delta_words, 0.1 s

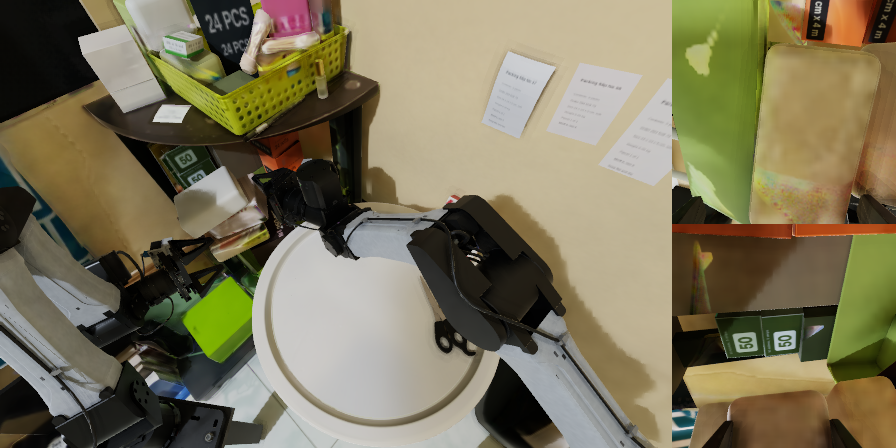R -190 464 430, -82 16 55, 12 99 -11, 53. L -306 547 317, 71 20 67, 9 -98 20, 86. Camera 567, -6 81 58, 100 7 0

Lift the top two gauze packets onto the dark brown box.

R right 1 up 21 away 6 tipaway 2 ccw 4 tipleft 2 close 7 L right 11 up 15 away 16 tipaway 4 tipleft 1 open 1
